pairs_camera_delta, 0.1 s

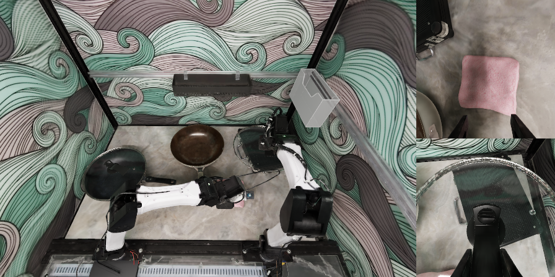R 279 24 852, 8 5 100, 99 8 -9, 31. L 94 245 780, 37 24 90, 3 96 -27, 46. Camera 880, -1 -65 -76

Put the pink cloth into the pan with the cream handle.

R: grip=-31 | L: position x=+0 y=+5 z=+2 rotation rx=-0.5 ry=-0.6 rz=+1.0 grip=-1
